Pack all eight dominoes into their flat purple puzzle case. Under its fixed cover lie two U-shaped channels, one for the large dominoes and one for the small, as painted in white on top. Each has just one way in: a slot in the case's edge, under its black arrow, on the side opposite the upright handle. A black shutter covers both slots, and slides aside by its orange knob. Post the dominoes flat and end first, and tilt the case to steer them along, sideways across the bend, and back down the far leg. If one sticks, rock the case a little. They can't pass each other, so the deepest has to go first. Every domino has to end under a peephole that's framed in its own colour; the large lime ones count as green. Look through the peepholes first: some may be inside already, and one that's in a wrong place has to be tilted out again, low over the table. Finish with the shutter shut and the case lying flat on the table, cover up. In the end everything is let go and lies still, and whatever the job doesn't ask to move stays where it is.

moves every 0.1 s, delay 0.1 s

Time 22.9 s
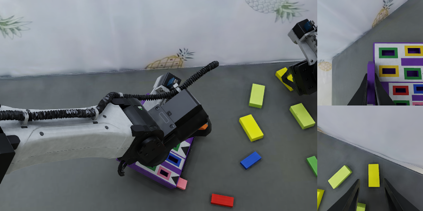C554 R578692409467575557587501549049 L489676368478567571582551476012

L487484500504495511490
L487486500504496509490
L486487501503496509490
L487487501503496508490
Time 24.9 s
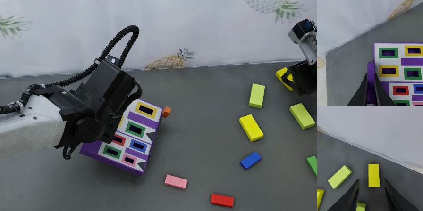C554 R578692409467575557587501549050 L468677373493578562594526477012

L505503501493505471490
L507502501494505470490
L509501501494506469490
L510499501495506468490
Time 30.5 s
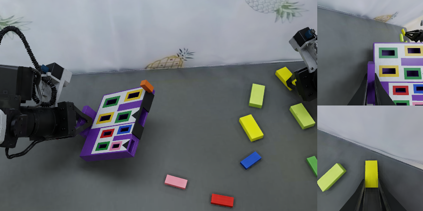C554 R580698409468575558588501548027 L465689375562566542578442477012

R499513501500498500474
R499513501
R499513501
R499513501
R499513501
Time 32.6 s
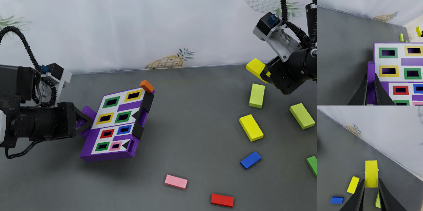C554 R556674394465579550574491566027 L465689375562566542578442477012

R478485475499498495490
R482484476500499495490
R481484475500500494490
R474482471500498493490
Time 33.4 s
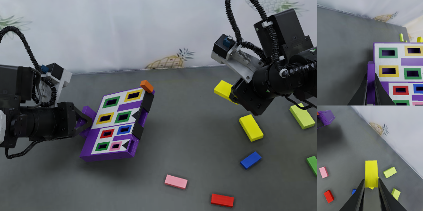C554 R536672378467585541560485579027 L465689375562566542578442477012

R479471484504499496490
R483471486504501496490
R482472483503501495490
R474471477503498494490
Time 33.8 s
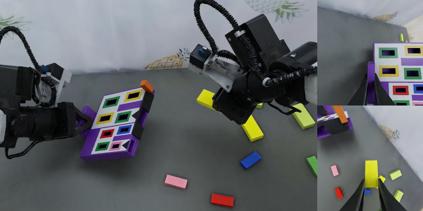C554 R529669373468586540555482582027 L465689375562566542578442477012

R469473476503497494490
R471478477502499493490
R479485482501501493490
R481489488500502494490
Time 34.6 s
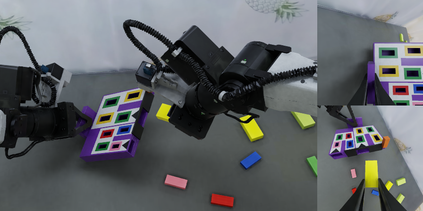C554 R509664362470588537544478587027 L465689375562566542578442477012

R494489502502505498490
R492489502503504499490
R492490502503504499490
R494489501503504499490
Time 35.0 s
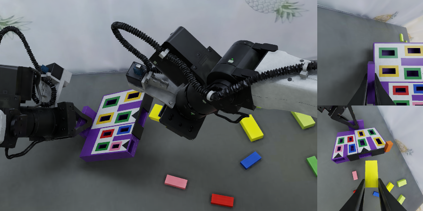C554 R507665362471588537544478587027 L465689375562566542578442477012

R493488503503504499490
R492488503503504500490
R494488502503504500490
R497489501503504499490
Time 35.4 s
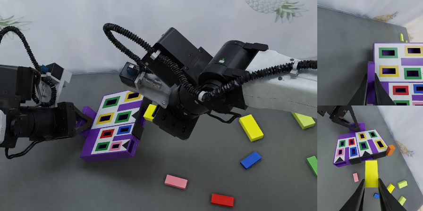C554 R504665362471588537544478587027 L465689375562566542578442477012

R499487502503504499490
R500487502503503500490
R501487501503503500490
R502488501503503499490
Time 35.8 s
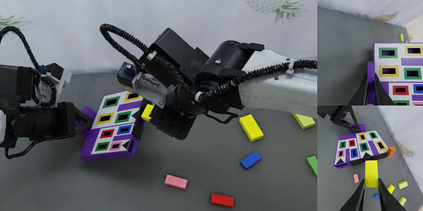C554 R503665362471588537544478587027 L465689375562566542578442477012

R502488501503503499490
R502488501503503499490
R502488501503503499490
R502488501503503499490
R501489501502503500490
R501492500
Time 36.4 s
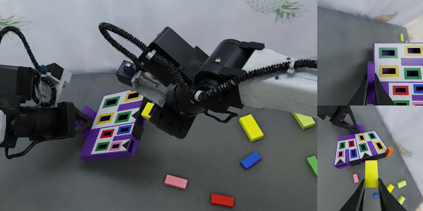C554 R503663363472588539546476586027 L465689375562566542578442477012

R502496500
R502498499
R501497499
R501497499
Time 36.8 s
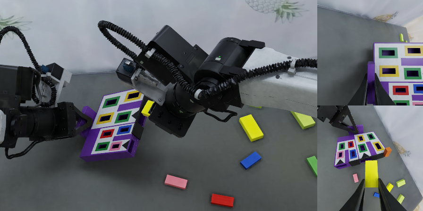C554 R504663363473588539547476585027 L465689375562566542578442477012

R501497499
R501497499
R501497499
R500497499
R500497500
R500497500
R500497500
R500497500
R500497500
R500497500
R497500499500499500490
R494502499
R494507499499499498490
R495513500498499497490
R497519501497500495490
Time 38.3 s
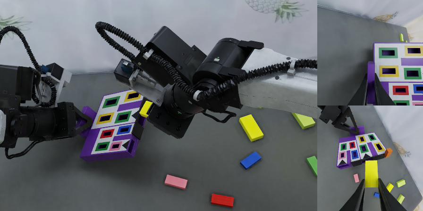C554 R502663362472588539546476586027 L465689375562566542578442477012

R499523501496500494490
R497520496497501495490
R495517491497502497490
R493512488497504497490
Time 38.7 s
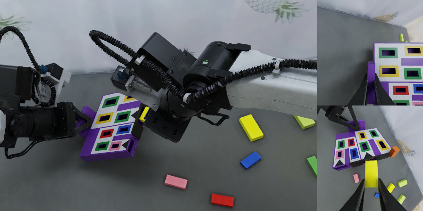C554 R501667361476590537545476586027 L465689375562566542578442477012

R494510487497505496490
R494509490493505492490
R493509490490505488490
R492509492486502485490
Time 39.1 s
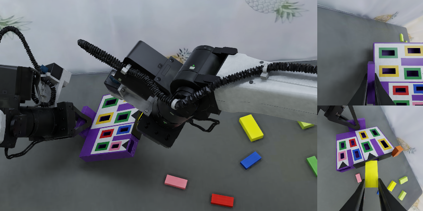C554 R500667360485591537549474583027 L465689375562566542578442477012

R491509491484499484490
R492508494483492489490
R494508497483487494490
R494510500482484499490
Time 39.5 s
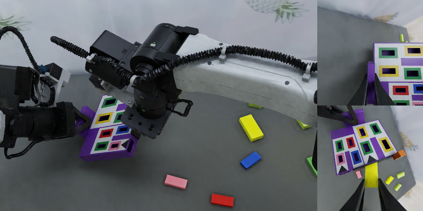C554 R498666362498596529545475586027 L464689375562566543578442478012

R493511501483483501490
R492511499486485502490
R492511500488487502490
R493510500490489502490
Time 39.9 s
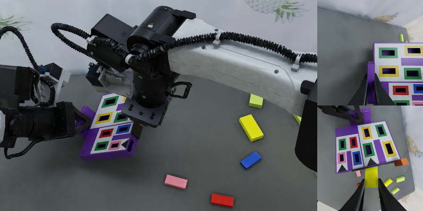C554 R497667364496598519535484592027 L464689375562566543578441478012

R492511502490490502490
R493511503491491502490
R493510503491492502490
R494510504492492502490
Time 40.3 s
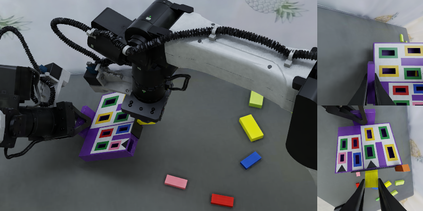C554 R496668366494599514530488595027 L464689375562566543578441478012

R495509502493493502490
R496508501494495502490
R496508500495496502490
R496508500495497502490
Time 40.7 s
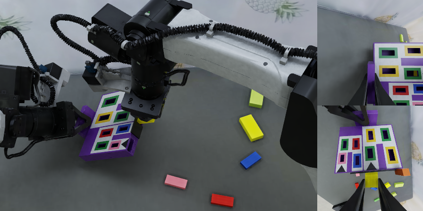C554 R495668366494599512528490596027 L464689375562566543578441478012

R496508500495497502490
R496508500495497502490
R496508500495497502490
R496508500495497502490
R496508500495497502490
R497507499496498502490
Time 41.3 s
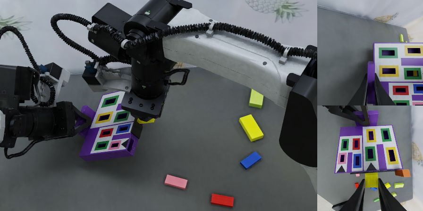C554 R495668366493599511526492596027 L465689375562566543578441478012

R498506499497498501490
R499504499
R499504500
R499504500
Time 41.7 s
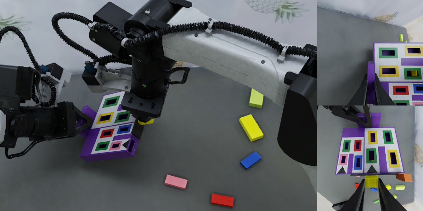C554 R495669366492599509525494597027 L465689375562566542578441477012

R499504500
R499504500
R499504500
R499504500
R500503500
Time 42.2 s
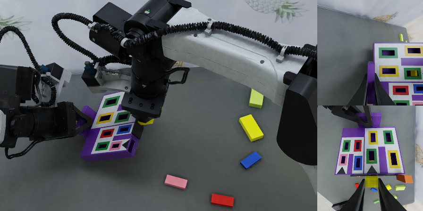C554 R494669366492599508525494597027 L465689375562566542578441477012

hold
hold
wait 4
R501502499
R502502499
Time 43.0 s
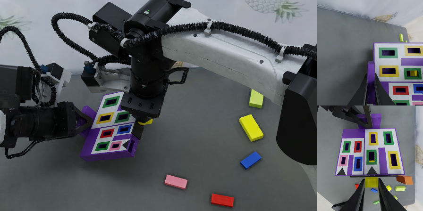C554 R494669366491599508525494597027 L465689375562566542578442477012

R502502499
R502502500500501499514
R502502500500501499513
R502502500500501499512
R502502500
R502502501
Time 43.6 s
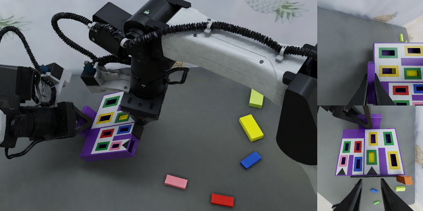C554 R494669366491599508525494597039 L465689375562566542578442477012

R502502501
R508497500
R512493499
R525486496499499499500
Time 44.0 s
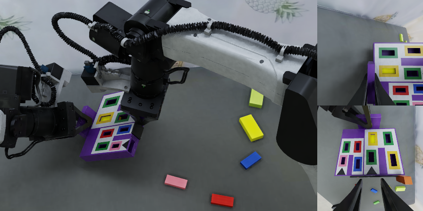C554 R495669367491599508525494597039 L465689375562566542578442477012

R536478493499496500500
R532473492501496501500
R534472492502490505500
R538480490501484506500
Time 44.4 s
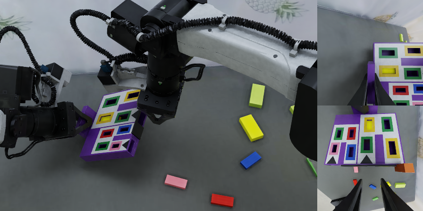C554 R503668367492600506523496597039 L465689375562566542578442477012

R536489490500483505500
R534495494501480507500
R531499495501476509500
R523497494502480508500
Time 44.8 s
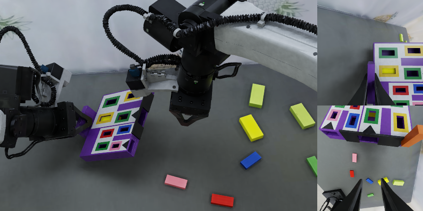C554 R517670365490599500507501600039 L465689375562566542578442477012

R524496495502478509500
R526498495502476510500
R521497493502479508500
R526498494501478508500
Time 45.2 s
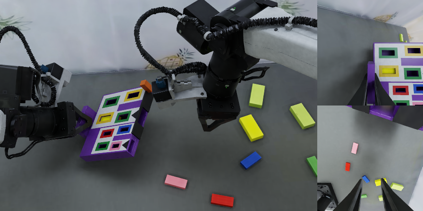C554 R528674365484599495488503599039 L465689375562566542578442477012

R527499492501475509500
R522498490501479508500
R527499490501478507500
R528501490501475508500
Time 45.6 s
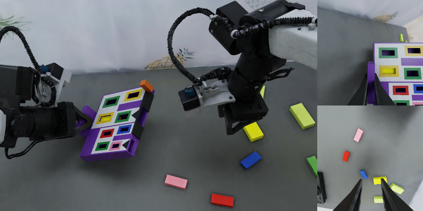C554 R537677364480597490470504595039 L465689375562566542578442477012

R523499489501479507500
R527503490501478507500
R527505489501476508500
R520502488500480507500
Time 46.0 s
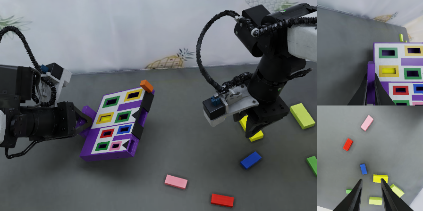C554 R546681364478596484453504588039 L465689375562566542578442477012

R517506489500484506500
R511509490500485505500
R511514488499487504500
R508510490499491503500
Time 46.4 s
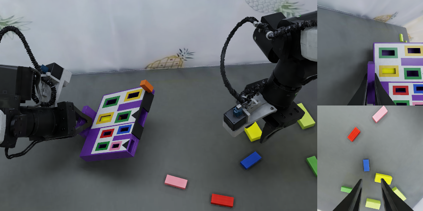C554 R551685363476596482442501581039 L465689375562566542578442477012

R504511492499494502500
R500511492498496502500
R500512491497498501500
R500512491497499501500
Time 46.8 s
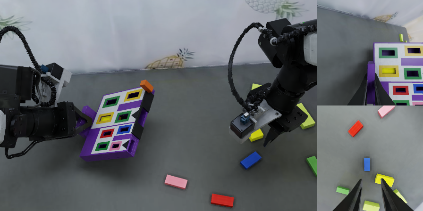C554 R551688363476596483439499579039 L465689375562566542578442477012

R500511491497499501500
R500508491497499501500
R500507491497499501500
R500508490496500501500
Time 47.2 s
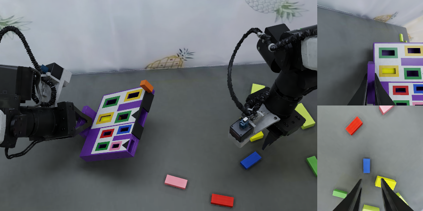C554 R551690364476596484438498579039 L465689375562566542578442477012

R501508490496500500500
R501506489496500500500
R501504490496500500500
R501502490496500500500
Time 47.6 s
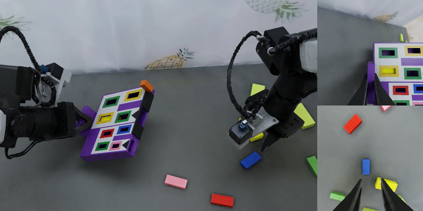C554 R551692364476596484438498579039 L465689375562566542578442477012

R501501490496500500500
R501501489495500500500
R501501489495500500500
R501501489495500500500
R501500489496500500500
